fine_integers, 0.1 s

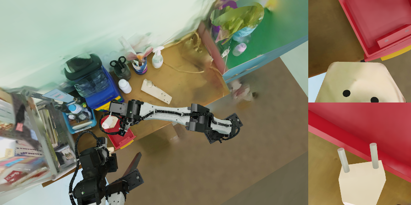R 302 98 51, 7 18 -98, 80 58 16, 53. L 172 267 144, 22 -9 -97, -38 -93 0, 55. Camera 189 23 928, 13 -7 -99, -48 -88 0
30159,9842,5091,-14032,-27709,-2968,5275,17225,26727,14450,30204,-5953,3616,5528

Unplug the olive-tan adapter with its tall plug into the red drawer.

29376,10842,3110,-13826,-27503,-2706,5184,17226,26727,14452,30202,-5953,3633,1416
